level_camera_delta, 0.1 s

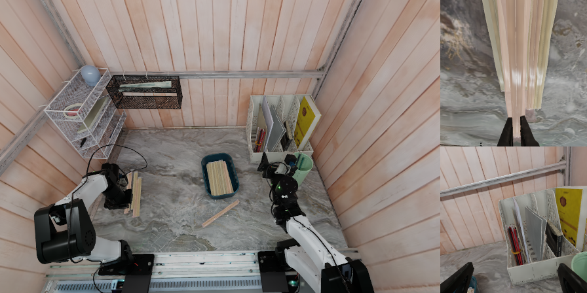R 224 626 459, 6 -4 100, 98 21 -5, 91. L -419 827 333, 0 100 -1, 98 0 20, 9. Camera 885, 0 77 63, 100 0 0

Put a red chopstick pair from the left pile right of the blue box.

R500500500 L500497500500500500491
